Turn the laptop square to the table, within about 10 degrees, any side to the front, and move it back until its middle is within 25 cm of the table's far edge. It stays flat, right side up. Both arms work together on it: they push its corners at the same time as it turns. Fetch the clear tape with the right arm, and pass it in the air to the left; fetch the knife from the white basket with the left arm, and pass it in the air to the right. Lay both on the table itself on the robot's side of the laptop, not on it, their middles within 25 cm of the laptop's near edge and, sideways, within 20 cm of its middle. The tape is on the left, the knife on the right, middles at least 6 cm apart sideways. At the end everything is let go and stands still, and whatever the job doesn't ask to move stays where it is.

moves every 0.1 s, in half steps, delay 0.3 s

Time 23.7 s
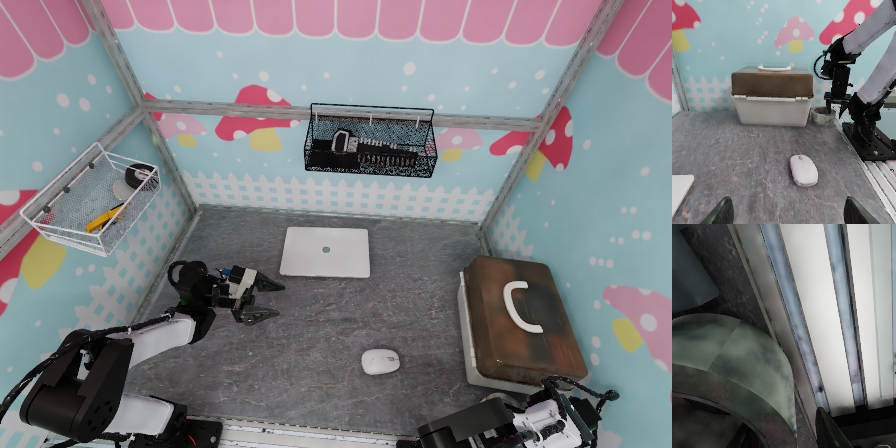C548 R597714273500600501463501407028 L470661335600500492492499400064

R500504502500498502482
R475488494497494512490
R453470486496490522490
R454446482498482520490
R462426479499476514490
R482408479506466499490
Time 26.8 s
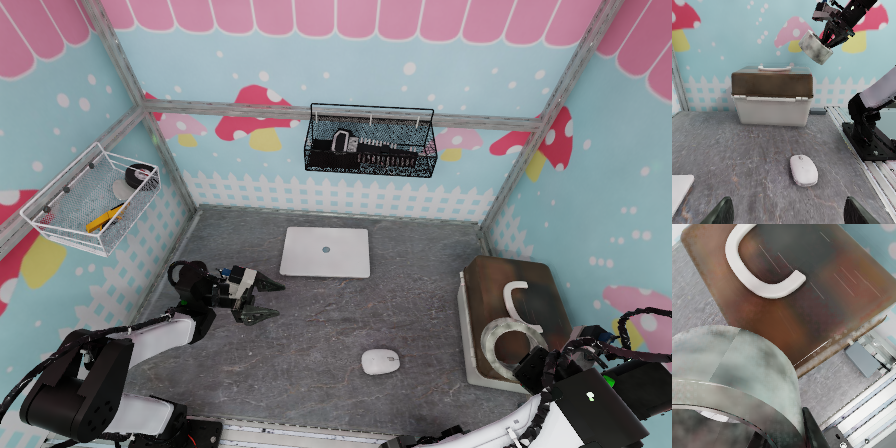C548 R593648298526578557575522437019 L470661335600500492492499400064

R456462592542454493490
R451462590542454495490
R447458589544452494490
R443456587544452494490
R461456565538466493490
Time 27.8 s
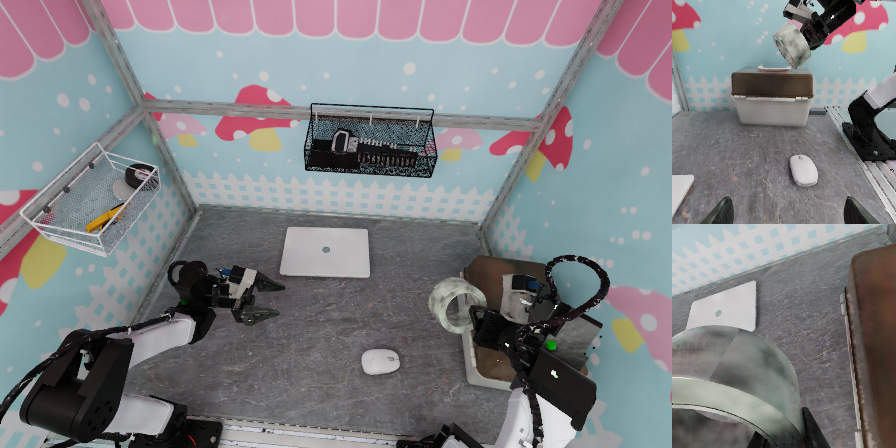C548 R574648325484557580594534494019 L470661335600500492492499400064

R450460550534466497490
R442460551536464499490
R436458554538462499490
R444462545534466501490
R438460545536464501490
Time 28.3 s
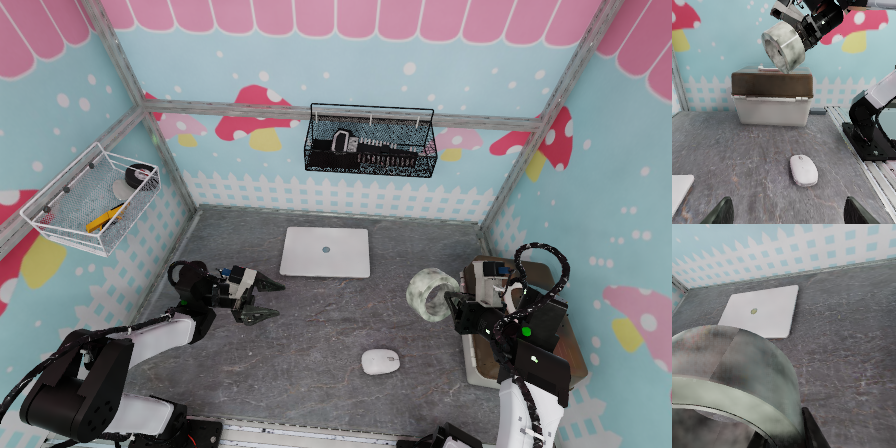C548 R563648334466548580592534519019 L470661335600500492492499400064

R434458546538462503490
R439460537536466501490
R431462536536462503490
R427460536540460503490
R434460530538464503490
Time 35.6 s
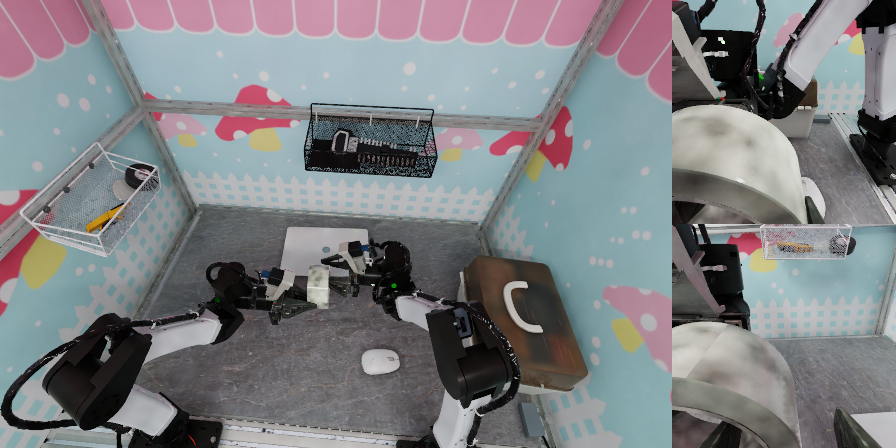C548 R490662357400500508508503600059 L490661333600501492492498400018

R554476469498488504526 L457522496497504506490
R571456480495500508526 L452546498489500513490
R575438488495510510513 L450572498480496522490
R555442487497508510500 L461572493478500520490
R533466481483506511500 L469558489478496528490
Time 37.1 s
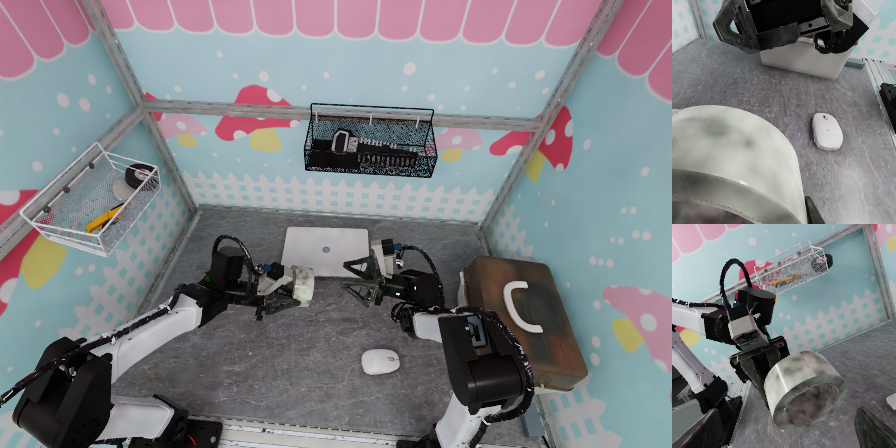C548 R505655350403485518509545589084 L479671341592538507512491401018

R505492488448512524500 L481566492474484550490
R507490487450514524500 L479562492474484550490
R507492487448514524500 L477560494474482548490
R507498487446514525500 L477560492474482548490
R505504490444514523500 L475560490472480549490
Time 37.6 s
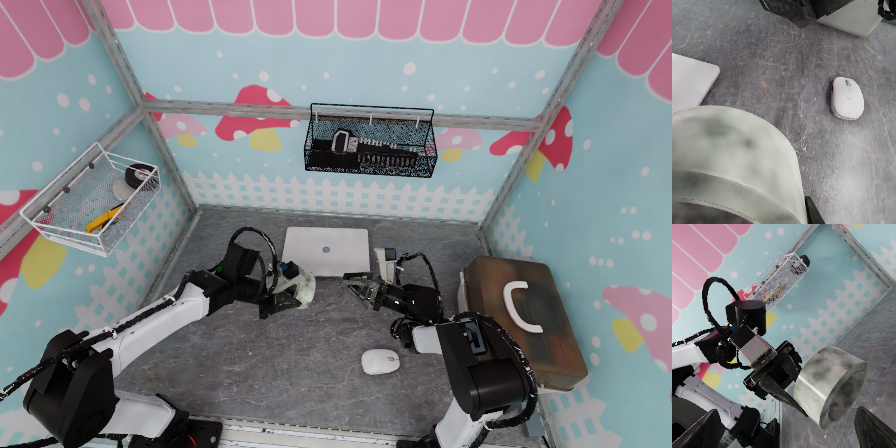C548 R505658348406482530506575566084 L478678343577562512524489403018

R507508489444514521500 L475560488472480551490
R507512491442514521500 L473558490472478551490
R507514489442516521500 L473556488472478551490
R507520489441516519500 L471556486472478551490
R505512484443514519500 L468554483472478551490
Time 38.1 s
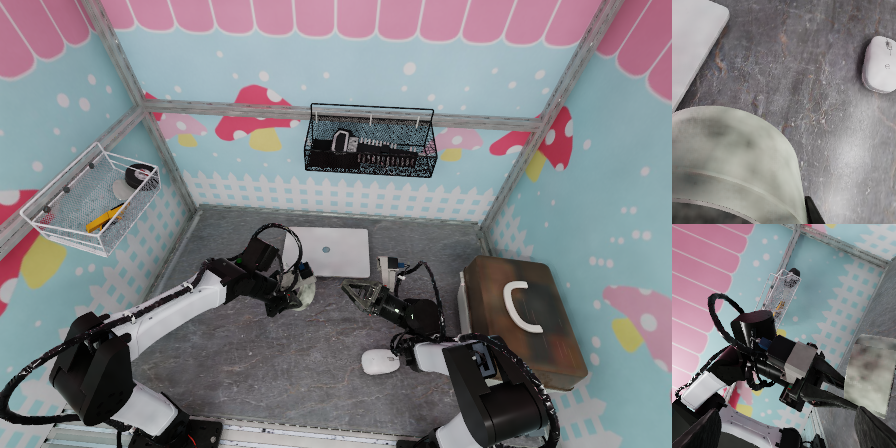C548 R505657344411481541498592539084 L477685346557581513535490407018

R504502478448512520500 L466554481472476552490
R502494476465506515500 L464554479472476552490
R502492476479504512500 L462552479472476554490
R503506488486502505500 L460552477472476554490
R501514494490502501500 L460550475474476554490
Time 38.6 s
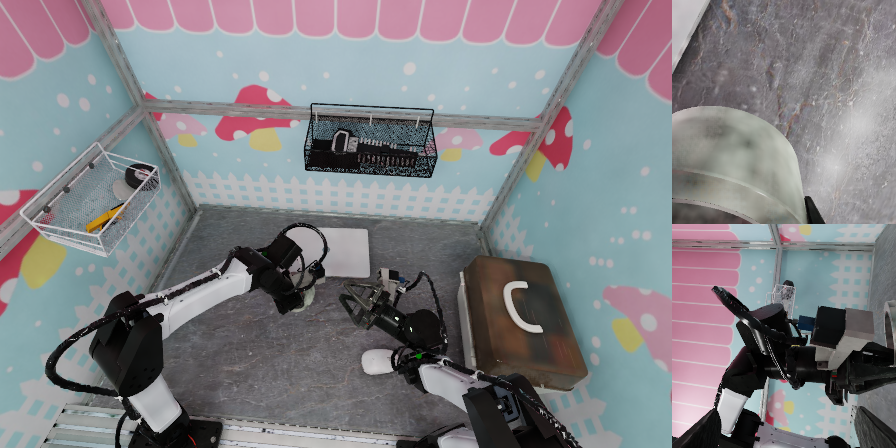C548 R504655339416483551487599511084 L477692349533594510546494411018

R504514498494502499500 L472548480478480544490
R504512496 L483544485483486534490
R504510496 L481548484486488525490
R502508496 L474552480488490519490
R502506496 L472544476487492517490
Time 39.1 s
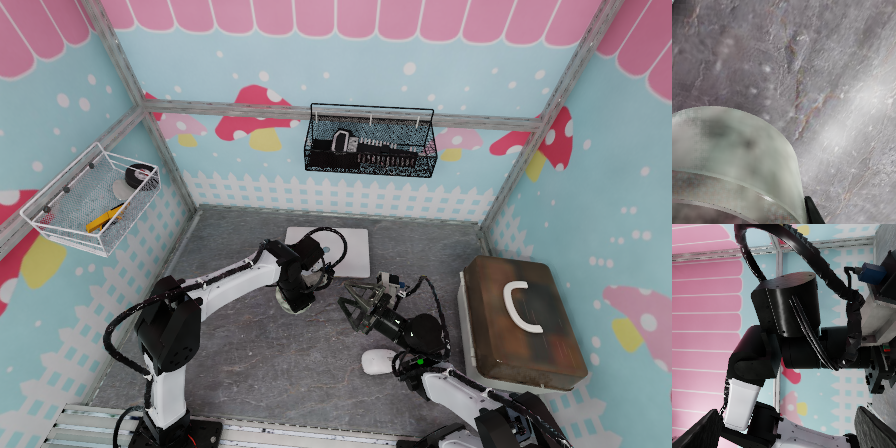C548 R504654338417483553483598504084 L478700351510599506554499416018

R502502496 L472548474487494515490
L472552472485494515490
L469556470485494515490
L471550470485494515490
L469546468485494515490
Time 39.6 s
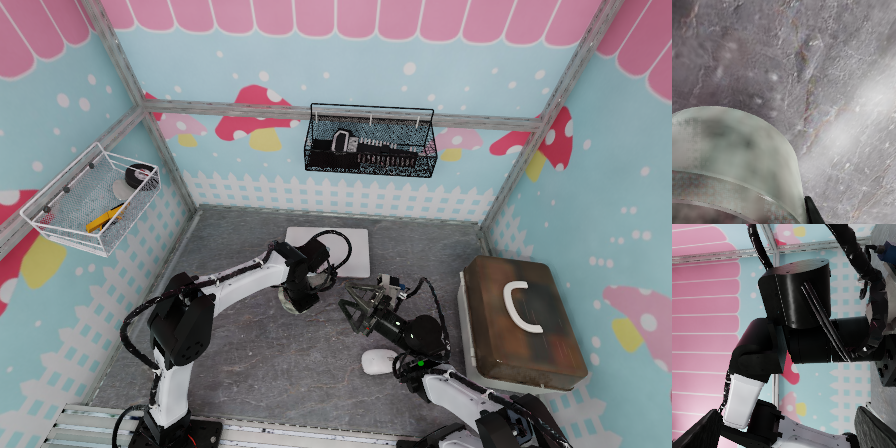C548 R504655337417484554483599503084 L479704353507600506556501417018

L467542469485494515490
L465544465483494515490
L465546463481494518490
L465544463481494518490
L467538465483494515490
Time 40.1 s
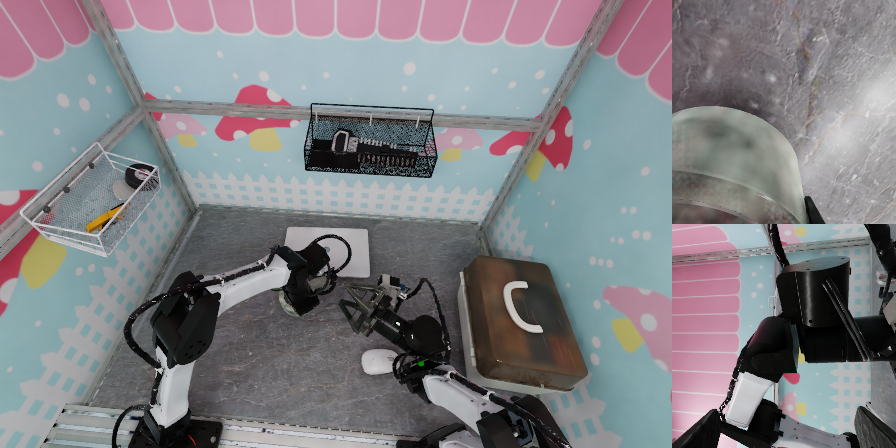C548 R504655337417484554483599503084 L479708353507600506556501417018

L467532465483494515490
L467528467485494515490
L467526467485494515490
L467526467485494515490
L469524470485494513490
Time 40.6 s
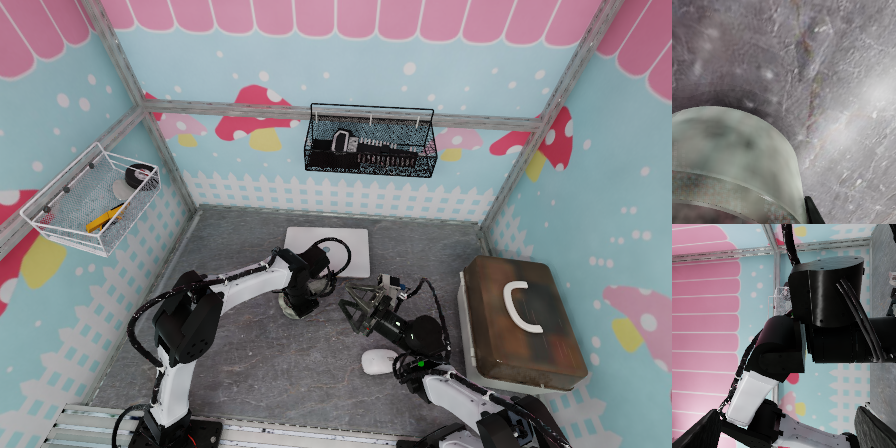C548 R504655337417484554484599504084 L478710352505600505556501417018

L478516476489496511490
L485508485493498507490
L489506489494498504490
L491506491
L493504493
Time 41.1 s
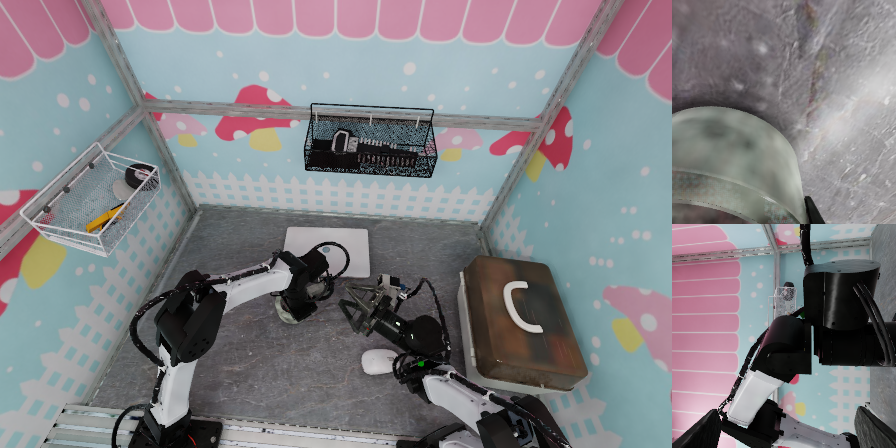C548 R504655337417484554484599504084 L476713349501600501558500418018

L495504492
L495504492496500502540
L495504492498500502540
L498504496498500502532
L506496505
L511494511506500496500
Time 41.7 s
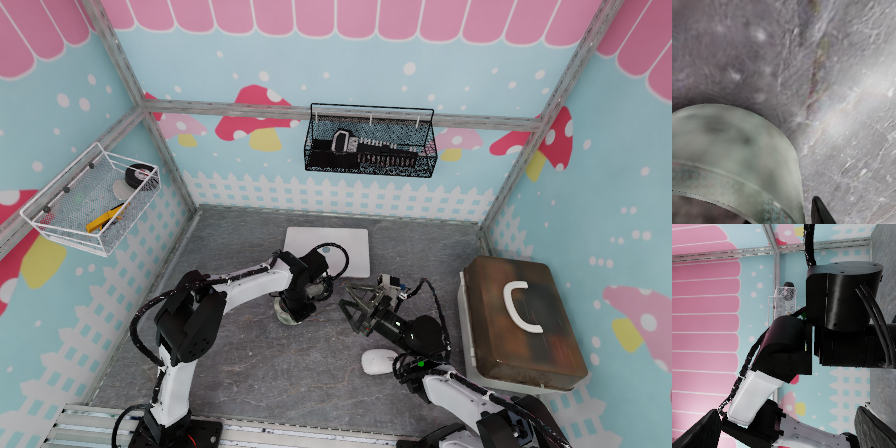C548 R504655337417484554484599504084 L474713348499600499558499419041

L511492513506500496500
L511492513506500496500
L511492513506502496500
L494474499502496502500
L476458482497492510500
L477418490505490508500
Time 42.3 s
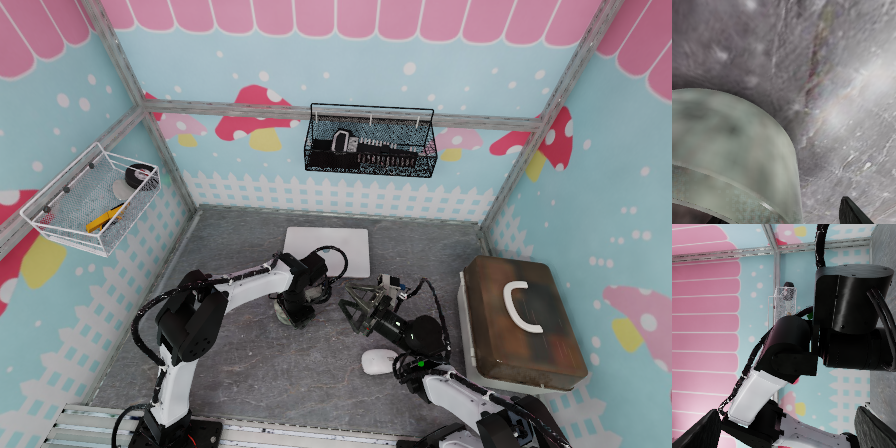C548 R504655337417484554484599504084 L473714347497600497558499419059

L484380499514490501500
L481348516527490490486
L470334521535490485486
L437346513535488487492
L412364509531484489500
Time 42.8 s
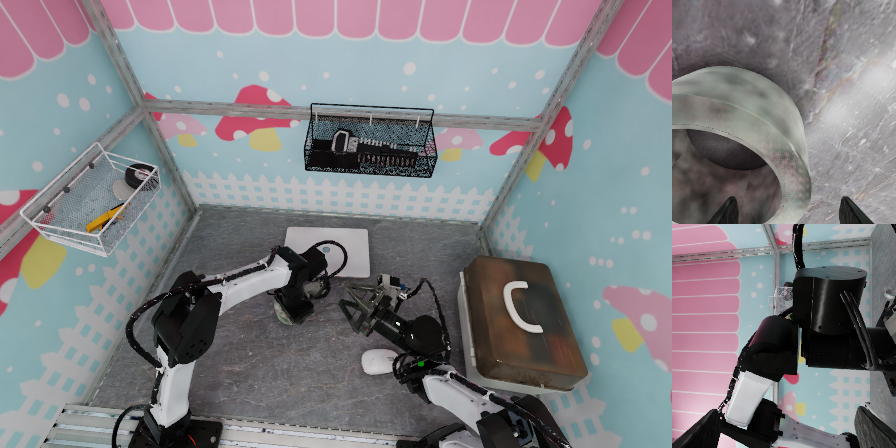C548 R504655337417484554484599504084 L472706348495600500562503422056

L394378509529480492500
L388390503527482492500
L394396501527484492500
L398396501527486492500
L402396502527488492500
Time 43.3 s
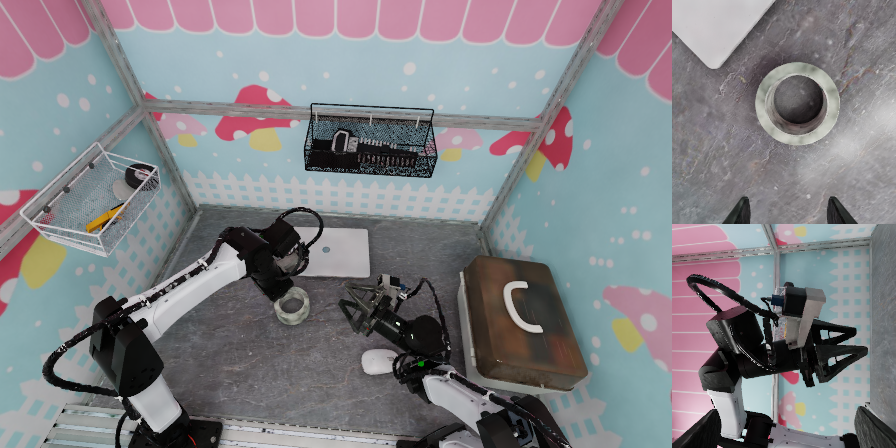C548 R504655337417484554484599504084 L461676352505597523571513430045

L404394504529490490500
L410384508533490487500
L414378507535492485500
L422374507535494483500
L424376506535494483500
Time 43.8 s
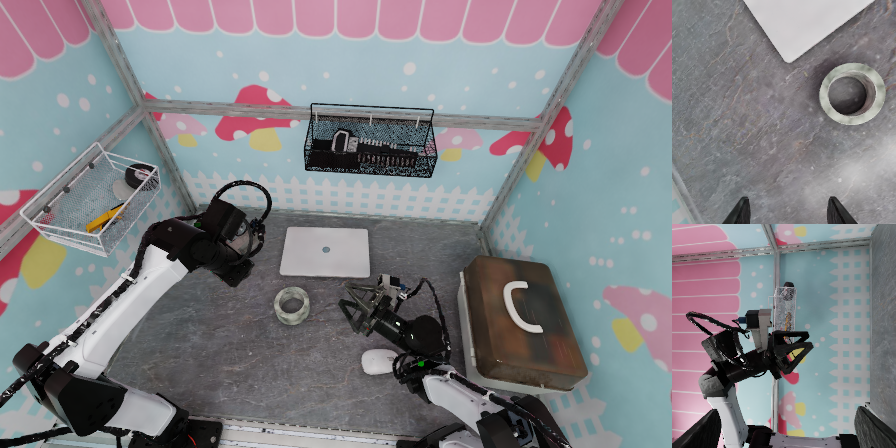C548 R504655337417484554484599504084 L440656354507591541581519444045

L429374512541496481500
L433372518545500480500
L434398507535502485500
L438420499527504490500
L443446493517506493500
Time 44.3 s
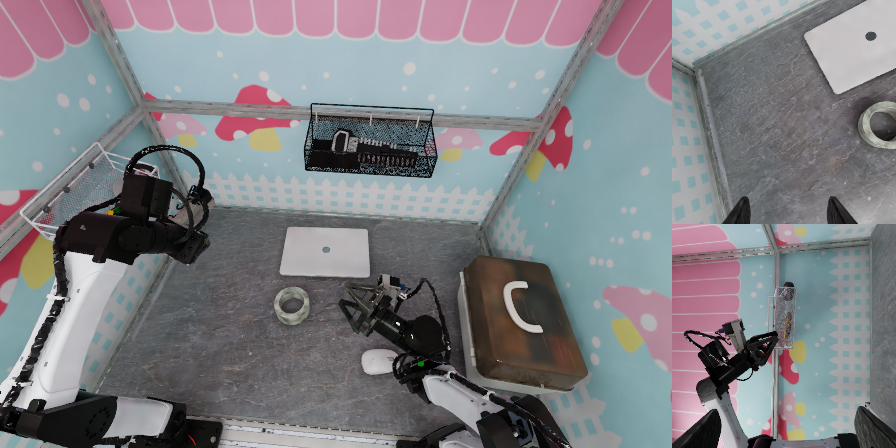C548 R504655337417484554484599504084 L421633359508578561590521461045

L444456499514506495500
L445458509514506497500
L444458521514506499500
L459468517512508501500
L455474516512506499500
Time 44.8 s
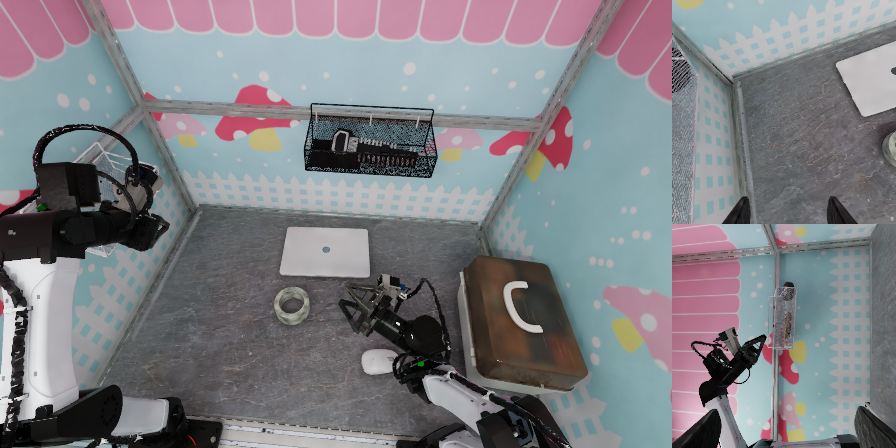C548 R504655337417484554484599504084 L403620359507569572594521472045

L447480510510504499500
L431478512510498499500
L449480512508502499500
L451484512508502499500
L451484512508500499500
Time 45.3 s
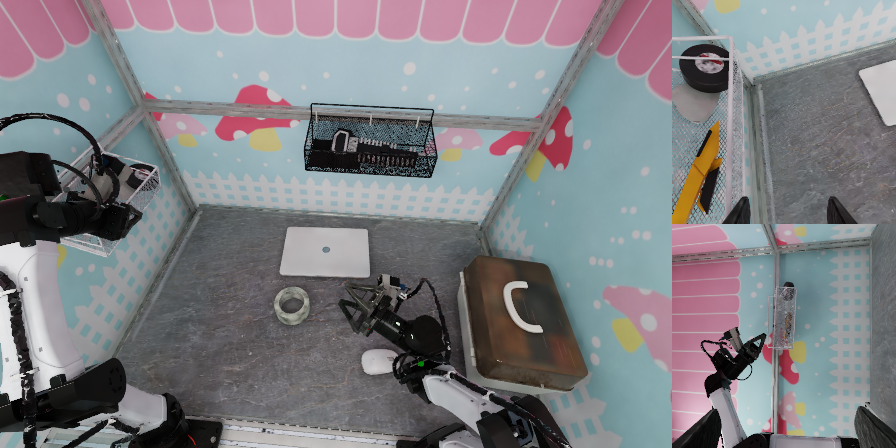C548 R504655337417484554484599504084 L389616363503566575595521478045

L445482511508498501500
L453484510508498501500
L467486509506502501500
L476486506506504501500
L481482508508504501500
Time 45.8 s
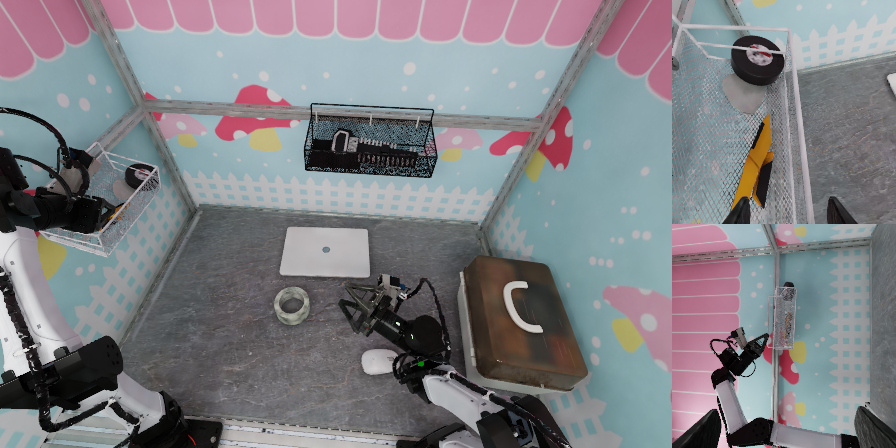C548 R504655337417484554484599504084 L375615365497565576597520486045

L484484505508504501500
L486486505508504501500
L488486505508504503500
L487486507508504503500
L487484509508504503500
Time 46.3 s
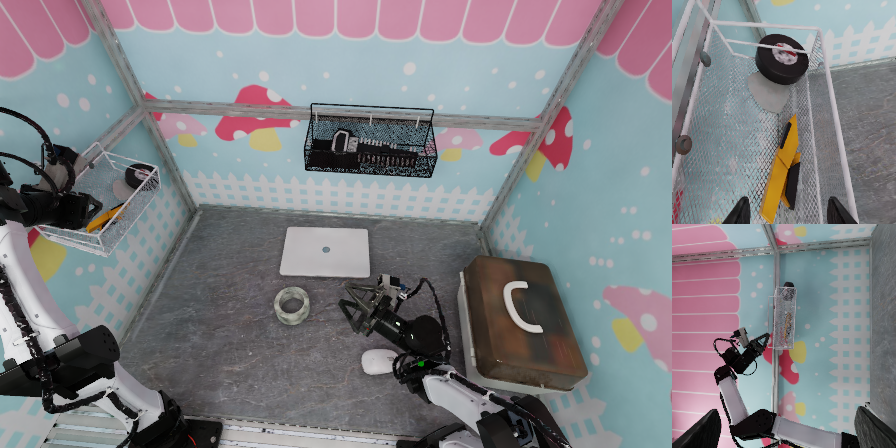C548 R504655337417484554484599504084 L368614366494565576597521490045

L487484509508506503500
L493486507506506503500
L500488504506506501500
L504490502506508501500
L504490502506508501500
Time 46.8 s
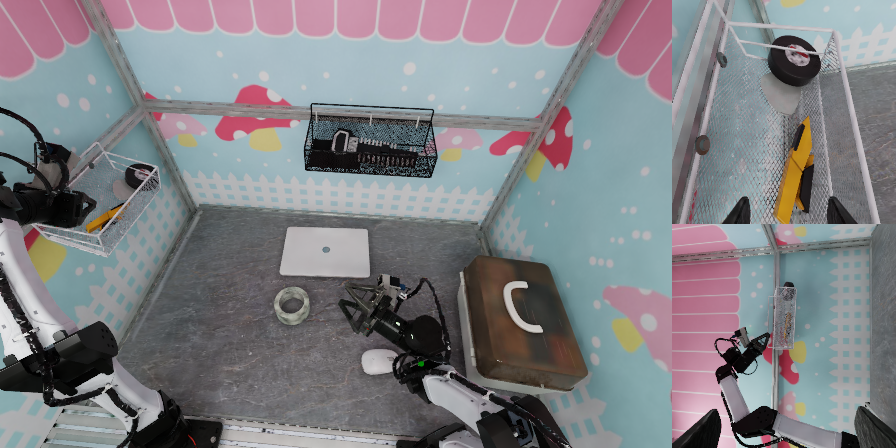C548 R504655337417484554484599504084 L365614367492564577597521492045

L504490502506508501500
L504490502506506501500
L504492502504504502500
L502492502
L500492502
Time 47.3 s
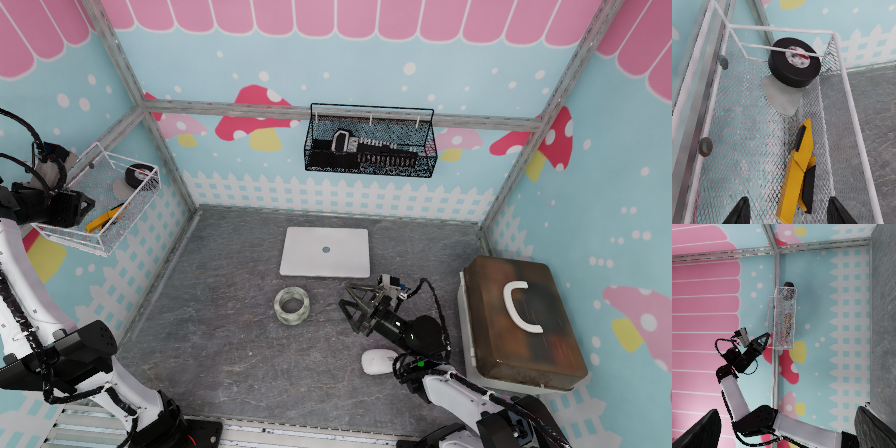C548 R504655337417484554484599504084 L365613367494563577597521490045

L498494500
L498494500
L498494500
hold
hold
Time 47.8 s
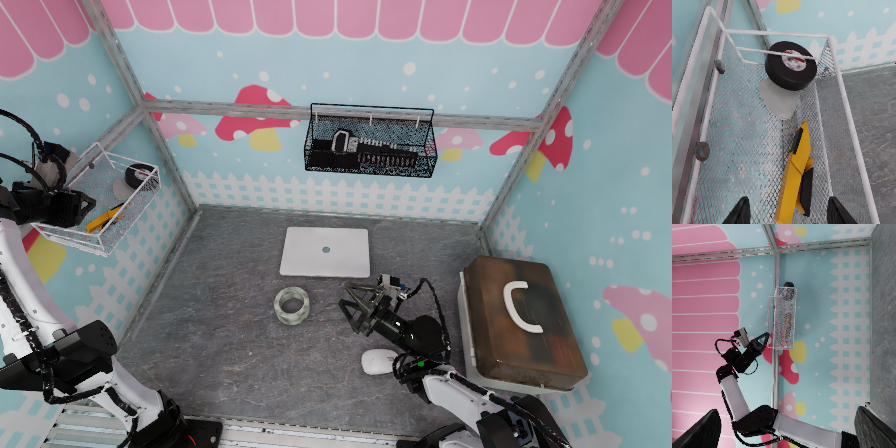C548 R504655337417484554484599504084 L365613367495562578597522489045

hold
hold
hold
hold
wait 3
L503512512498508502500
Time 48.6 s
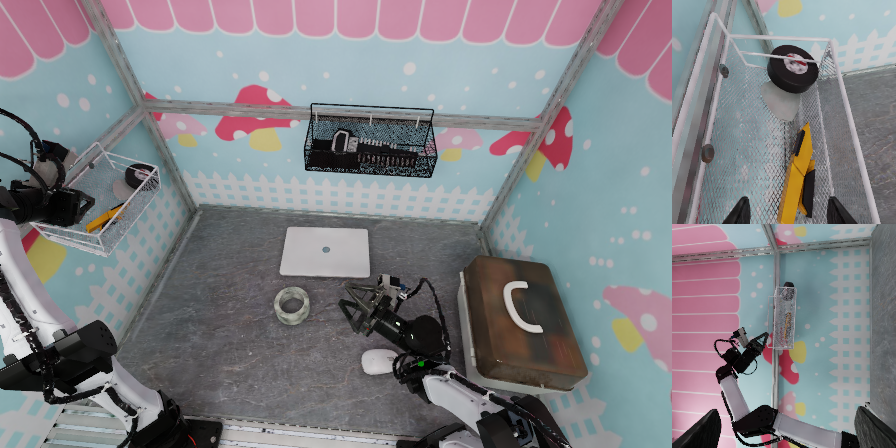C548 R504655337417484554484599504084 L365612367495562579597522489045

L504520524498516504500
L505538538494522502500
L504558552492526501500
L501578558486524495500
L503582554483522493500
L505562542488516495500
L509554531488514497500
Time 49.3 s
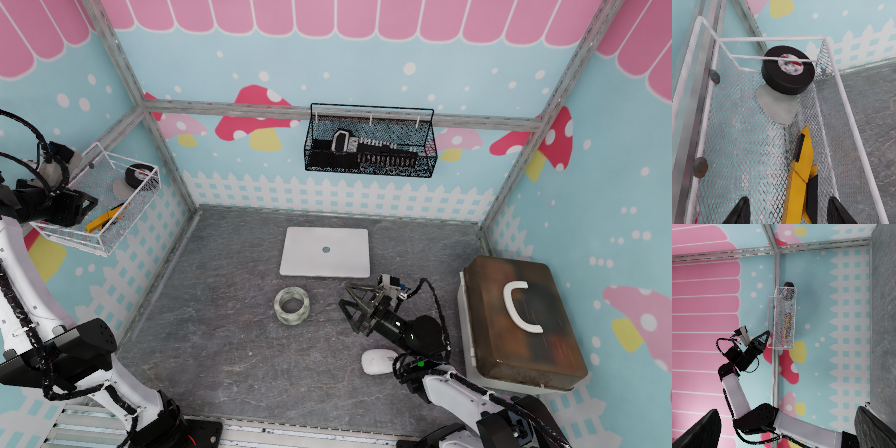C548 R504655337417484554484599504084 L365615370499563578595524482045

L510548527488512497500
L508544523490510497500
L506546524488508497500
L508542519488506497500
L508540519488506499500
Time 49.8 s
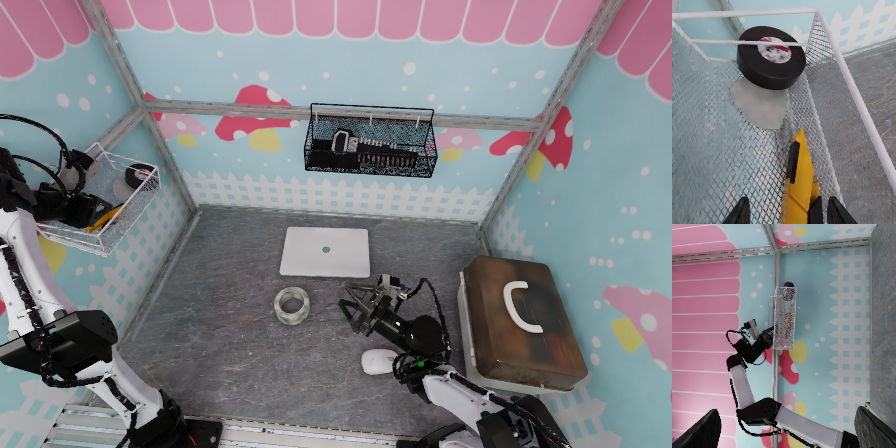C548 R504655337417484554484599504084 L365624376505568573594521474045

L505538518488506499500
L503536514488504499500
L505536514488504499500
L509536513488504497500
L509534513490504497500
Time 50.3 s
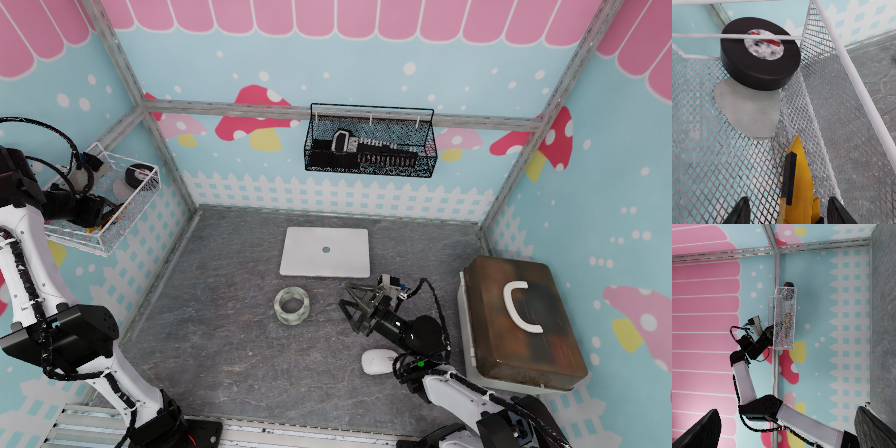C548 R504655337417484554484599504084 L365628379508570571593520470045

L507530509490504497500
L504528506490502497500
L504526506492502499500
L504526504492502499500
L504526504492502499500
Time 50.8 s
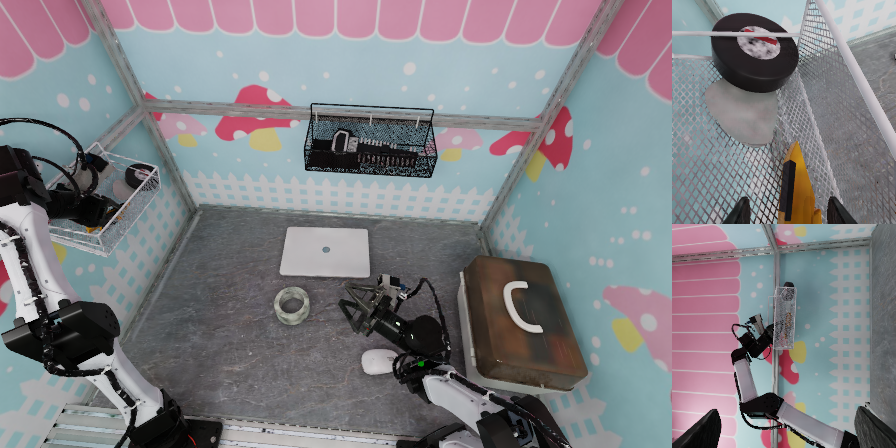C548 R504655337417484554484599504084 L366630380509571570593519469045

L504522504492502499500
L504518504494502499500
L502518502494502499500
L500514500
L500510500
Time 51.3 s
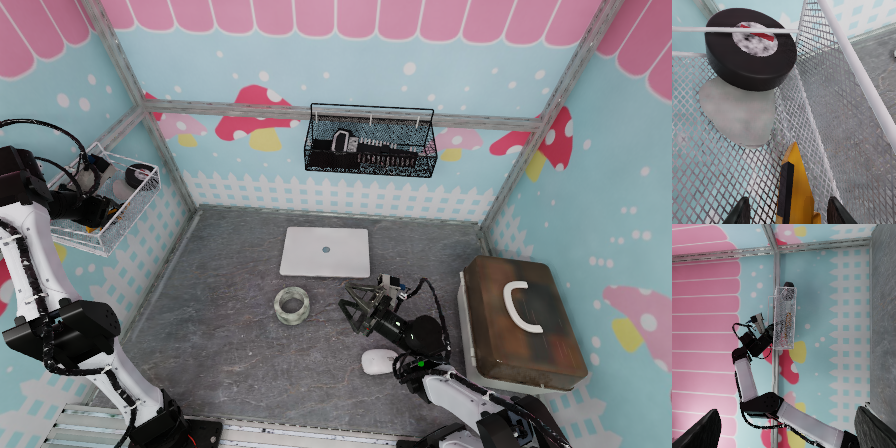C548 R504655337417484554484599504084 L366631380509572569593519468045

L500508500
hold
hold
hold
L500504498496500498500
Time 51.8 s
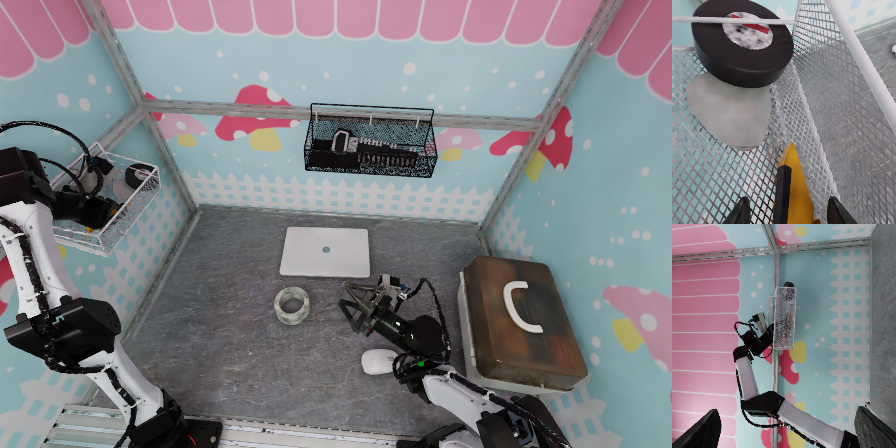C548 R504655337417484554484599504084 L366633381510574567593517467045

L500508498494500499500
L500512498492500501500
L500514496494498501500
L500512496494498501460
L498512496494498499460
L496506494496498500477
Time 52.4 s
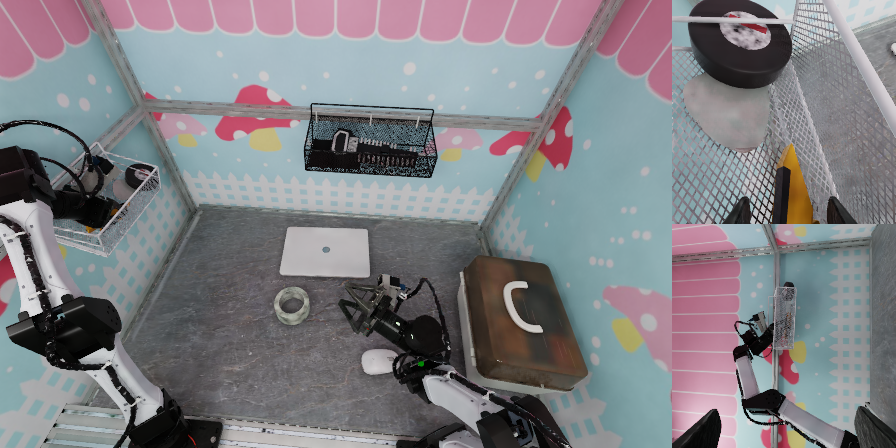C548 R504655337417484554484599504084 L367633381511574566592517466045

L496506496498498500478
L496506496498498500478
L496506496498498500478
L494480502510494497490
L493456509522492494490
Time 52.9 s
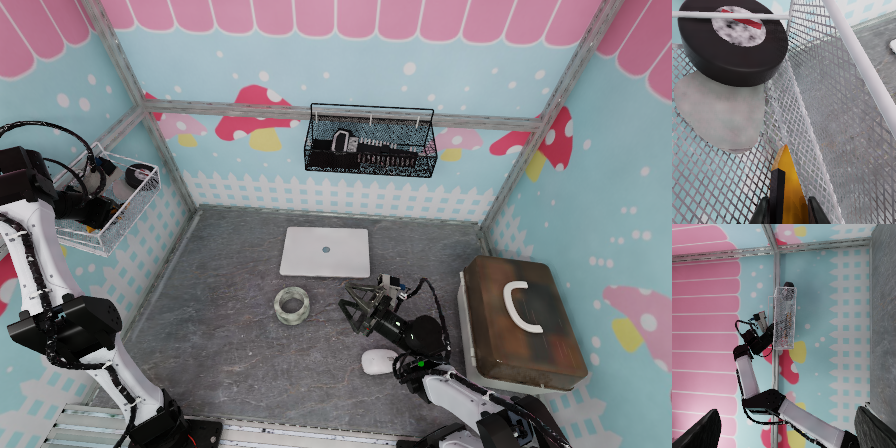C548 R504655337417484554484599504084 L367634381511575565592516465022

L489428507532490495490
L484400505542488496490
L482366500552486500490
L487338493562486501490
L497354492555490505490
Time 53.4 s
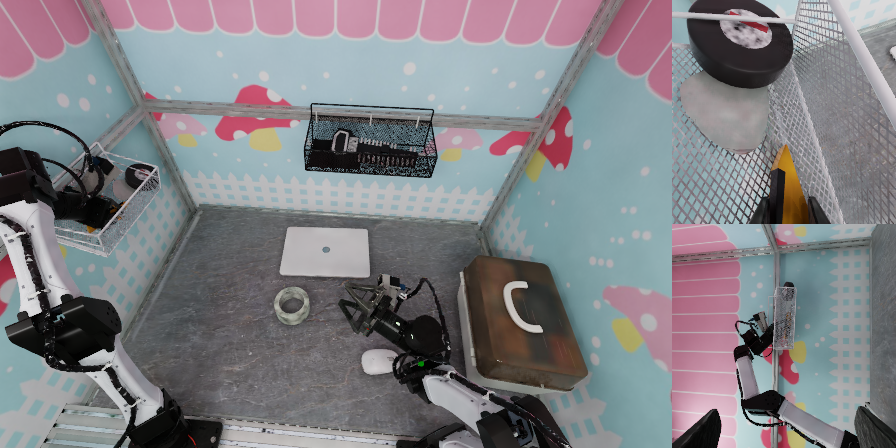C548 R504655337417484554484599504084 L366633382510573567594515469022

L489332485561486515490
L487320483566486517490
L522360474549496510490
L555400465533506505490
L565432464520512502490
